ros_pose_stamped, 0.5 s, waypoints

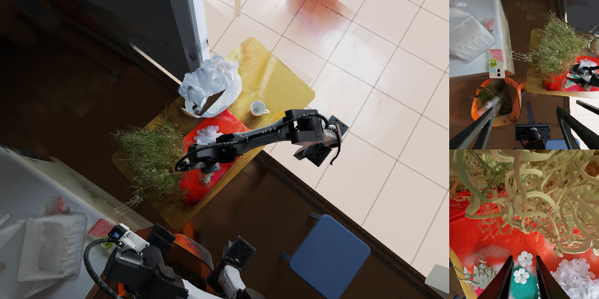R 329 89 26, 23 40 -89, 86 -51 -1, 35. L 274 352 301, 46 0 -89, -2 -100 -1, 93. Camera 183 116 1089, 10 -13 -99, -78 -63 0
right_pose: {position: {x: 0.3294, y: 0.0887, z: 0.0261}, orientation: {x: -0.844, y: -0.481, z: -0.204, w: 0.121}}
right_gripper: {position: 0.0354}
left_pose: {position: {x: 0.2741, y: 0.3517, z: 0.3005}, orientation: {x: -0.972, y: 0.010, z: -0.237, w: 0.001}}
left_gripper: {position: 0.0932}

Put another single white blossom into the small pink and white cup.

right_pose: {position: {x: 0.3296, y: 0.0877, z: 0.0204}, orientation: {x: -0.845, y: -0.481, z: -0.202, w: 0.118}}
right_gripper: {position: 0.0309}
left_pose: {position: {x: 0.2741, y: 0.3516, z: 0.3005}, orientation: {x: -0.972, y: 0.010, z: -0.237, w: 0.000}}
